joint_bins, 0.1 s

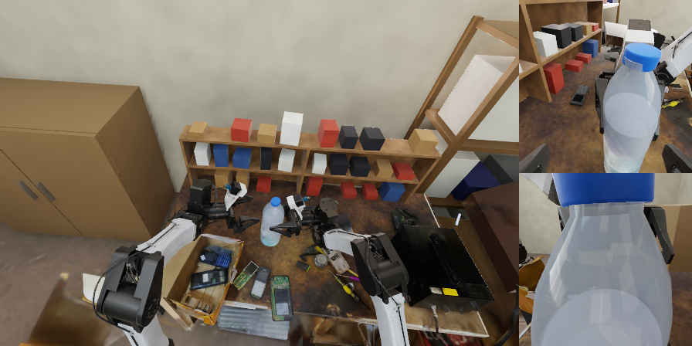R joints 22 134 83 64 -80 15, 408 32 175, -21 98 4, 98 21 -5, 63. L joints -9 101 66 8 61 19, 419 99 215, 31 -93 -22, -94 -33 7, 94. Camera -59 60 881, 70 3 -72, 7 -100 3

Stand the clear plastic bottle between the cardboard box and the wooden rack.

128 129 129 129 127 129 62 128 128 128 128 128 128 255
